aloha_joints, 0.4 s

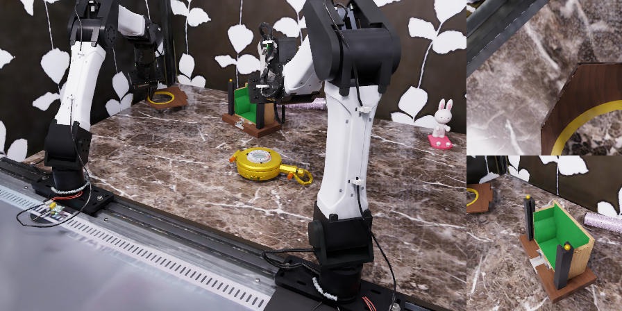R joints 40 95 52 25 0 -1, 376 15 187, 72 62 -31, 65 -76 1, 30. L joints 18 130 107 -51 -9 -31, 477 479 50, 20 23 -95, 76 -65 1, 11. Camera -500 -400 527, 76 44 -48, 49 -87 -1
[0.307, 2.263, 1.876, -0.895, -0.152, -0.545, 0.12, 0.705, 1.659, 0.915, 0.428, -0.006, -0.015, 0.32]

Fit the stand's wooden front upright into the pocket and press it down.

[0.215, 1.994, 1.532, -0.536, -0.288, -0.291, 0.00, 0.706, 1.659, 0.921, 0.430, -0.009, -0.016, 0.32]
